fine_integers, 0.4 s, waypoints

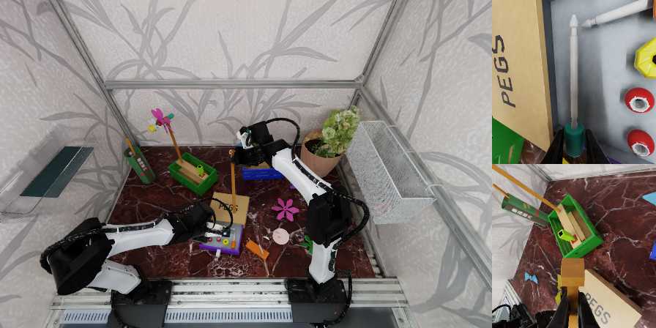R 414 -13 252, 35 67 -65, 36 -74 -56, 8. L 234 88 46, 46 -26 -85, -85 15 -50, 19. Camera -134 -61 878, 65 0 -76, -1 -100 0
41437,-1263,25190,-23471,-2887,-6198,834,23355,8799,4589,-17752,22193,-7426,1863

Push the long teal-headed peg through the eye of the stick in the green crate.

41436,-1262,25193,-23460,-2908,-6195,0,22880,8717,6118,-17534,22075,-8147,0
